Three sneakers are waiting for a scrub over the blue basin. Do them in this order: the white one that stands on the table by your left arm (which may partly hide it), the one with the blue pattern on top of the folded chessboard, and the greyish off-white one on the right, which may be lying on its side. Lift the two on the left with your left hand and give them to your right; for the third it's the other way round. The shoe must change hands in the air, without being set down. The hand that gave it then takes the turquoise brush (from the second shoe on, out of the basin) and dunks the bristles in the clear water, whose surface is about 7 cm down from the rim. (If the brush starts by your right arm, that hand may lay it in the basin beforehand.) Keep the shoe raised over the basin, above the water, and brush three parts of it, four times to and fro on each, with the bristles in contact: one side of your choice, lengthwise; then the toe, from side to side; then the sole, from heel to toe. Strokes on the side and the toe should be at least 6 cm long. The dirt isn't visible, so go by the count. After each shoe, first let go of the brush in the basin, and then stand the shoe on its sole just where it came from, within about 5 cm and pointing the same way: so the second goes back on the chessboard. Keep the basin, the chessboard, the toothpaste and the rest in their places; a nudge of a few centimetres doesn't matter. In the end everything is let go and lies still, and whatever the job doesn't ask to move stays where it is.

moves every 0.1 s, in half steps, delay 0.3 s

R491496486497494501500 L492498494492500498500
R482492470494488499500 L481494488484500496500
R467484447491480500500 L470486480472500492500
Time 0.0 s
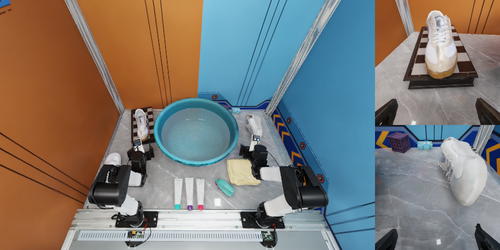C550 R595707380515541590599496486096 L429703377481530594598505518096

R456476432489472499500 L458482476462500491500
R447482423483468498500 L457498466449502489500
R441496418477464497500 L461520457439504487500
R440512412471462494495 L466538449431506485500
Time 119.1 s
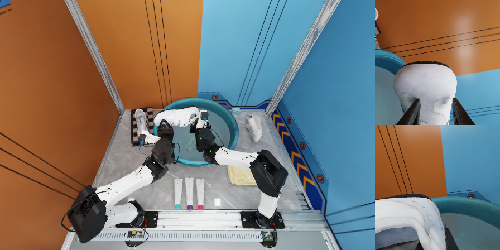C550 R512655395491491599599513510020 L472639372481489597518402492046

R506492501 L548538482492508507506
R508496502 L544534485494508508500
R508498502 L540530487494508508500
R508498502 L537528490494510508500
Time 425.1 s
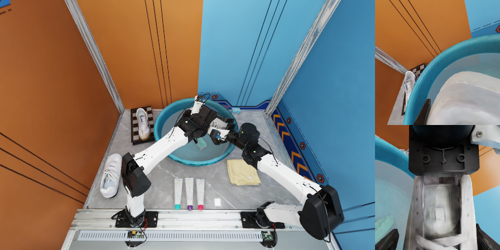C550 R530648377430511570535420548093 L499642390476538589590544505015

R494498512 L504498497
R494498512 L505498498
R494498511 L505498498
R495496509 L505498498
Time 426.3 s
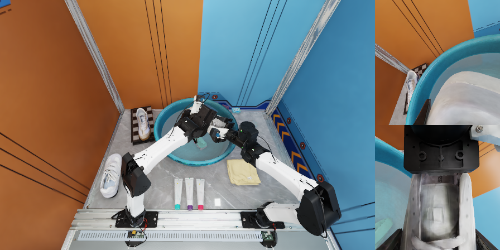C550 R529648378429511569535420548082 L498642390474537589589545507015

R497496501 L507498499
R499496502 L505498498
L505498498
L505498498
L505498498
L505500498
L505500498
L505500498
L505500498
L505502498
L505500498
L505500498
L505500498498502499537
L505500498498502499537
L501502498499500502528
R496486491510496498490 L478514507498492512500
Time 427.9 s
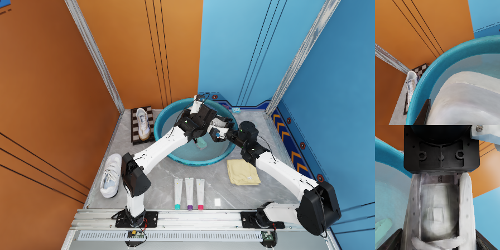C550 R529648378429511569536421549081 L499641390477538590590543505022

R495482488511496497490 L463520515498486517500
R495482488511496497490 L467520512498486517500
R495482488511496497490 L467506490498488517500
R497482489510496498490 L468492466498488517500
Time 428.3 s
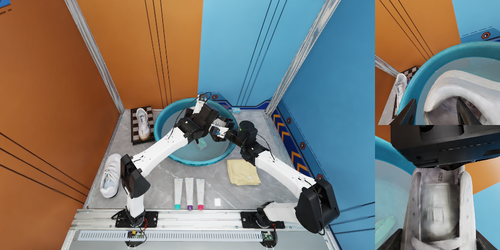C550 R530651380431513571538423552081 L504639388485539591593537499050

R504480493508498502490 L468476441499488515500
R513480497504502505490 L471460422499490511500
R522480505501508507490 L474446412500494509500
R552478520494520511490 L471450422498494508500
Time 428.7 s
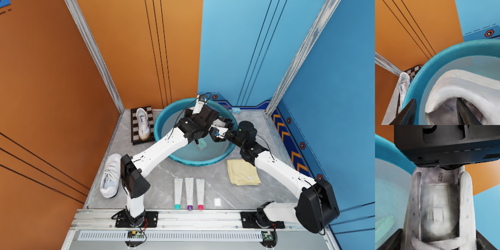C550 R529650379429513569535421550081 L502639386481539590591541502050

R576476531487530516490 L467468438497492510500
R598472542484540523490 L467490458495492513500
R608468547482544527490 L472504472494494515500
R608466549483546529490 L477508484494494515500
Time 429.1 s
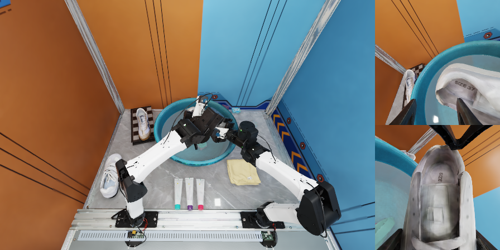C550 R531649379430513570537422551081 L502629375482537591593538503050

R608466549482548531490 L480506487496496512500
R608468549483548532490 L480504490496496512500
R610470548483550532490 L482504491499496511500
R613474547484550535490 L481506493499496511500
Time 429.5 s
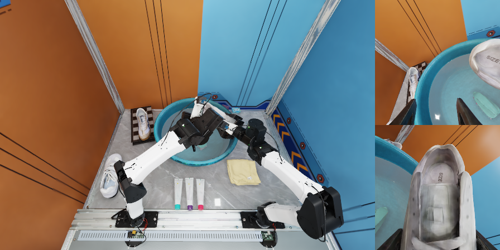C550 R545648384442514580553431550081 L500630373480538590592540504050

R613476547484550535490 L480506494499498511500
R613484547484550535490 L484506496497498510500
R612490549483550534490 L486508497497498510500
R610504553483550534490 L488508498496498512500
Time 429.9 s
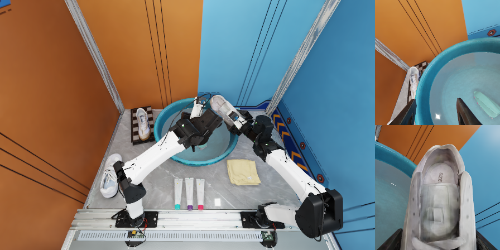C550 R559646390457516589570443544081 L499630373480538590592540504050

R611516555481550533490 L487510500496498512500
R610528553481550533490 L484510501496498512500
R611532551483550534490 L484510501496498512500
R608534547485550533490 L482510500496498512500
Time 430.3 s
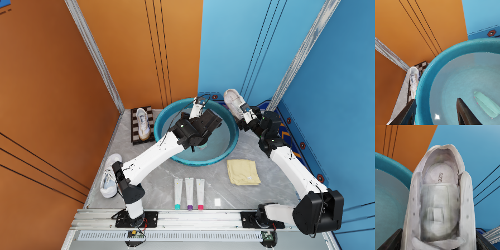C550 R572646395473518594584456533081 L499630373480538590592539504050

R607534546486550531490 L483510498496498512500
R603540544487548529490 L481508497496500512500
R601544543490546528490 L481508497496500512500
R598548542491546527490 L481508497496498512500
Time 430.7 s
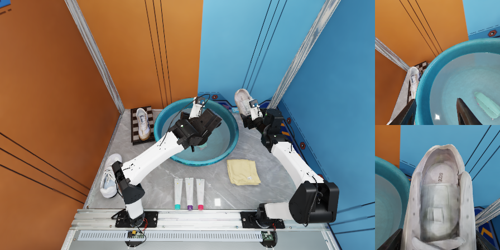C550 R585653400488526596593470520081 L498630373480537590592539505050

R592554539492544525490 L484508496497498510500
R589554537494542524490 L486510497494498511500
R588554534496540521490 L484510496494498511500
R586556533499538520490 L482508495494498511500
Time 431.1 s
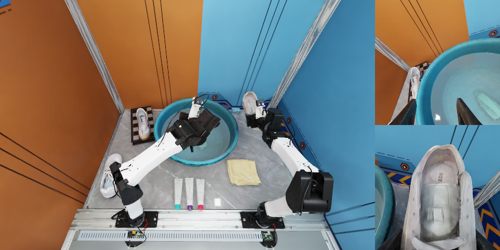C550 R595663405500535594598482506081 L497629373480537591592539505050

R584558534502536517490 L480508494494500511500
R579558534503536515490 L481506493494500511500
R575566530504534513490 L481506493494500511500
R570574525503532513490 L483508493494500511500
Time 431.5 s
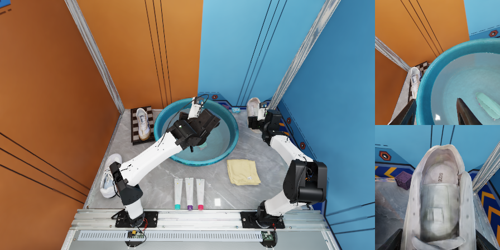C550 R603675408508543590599490495081 L497630373479537591592539505050

R568580522503530513490 L485512494494500512500
R562590514502528510490 L485514494494500512500
R556590509501526507490 L487514495494500512500
R551582506502524505490 L487512495494500512500
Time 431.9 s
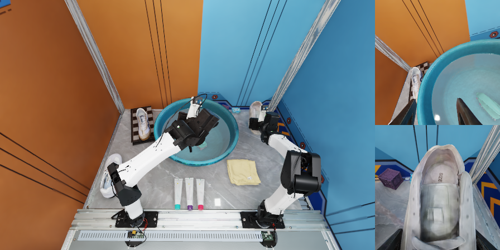C550 R609685412514545588599496487081 L496628373480537591592539505050

R546566506504522505490 L488512496494500511500
R545540505508520502490 L488512496494498511500
R544534502508518502490 L488512496494498511500
R540532501507518499490 L490508497495498509500
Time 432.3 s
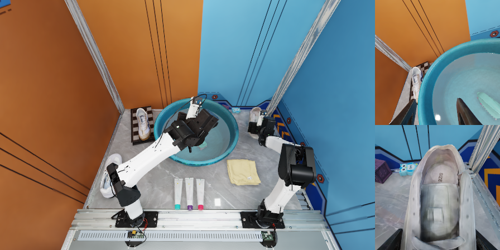C550 R611698413516549586598498483081 L496629372479537591592540505050

R539536498506518501490 L492506498496500507500
R537540494504516502490 L496504498
R535540493502516501490
R537538494502516501490
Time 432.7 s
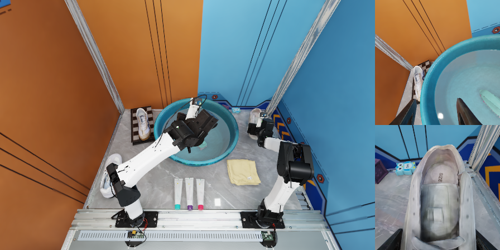C550 R612701414517546587598499482081 L494630372478538590590543504050

R536536496502516501490
R537536494502516501490
R535534493502516501490
R536528492502516501490
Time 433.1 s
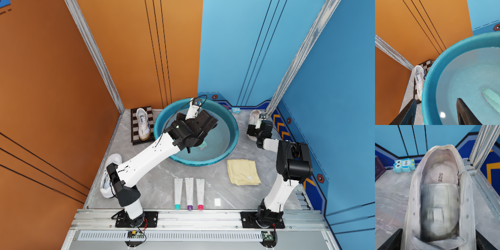C550 R612704414517546587598499481081 L494630372478538590590544504050

R536524492502516501490
R536520492502516501490
R536522492502516501490
R536524492500516500490
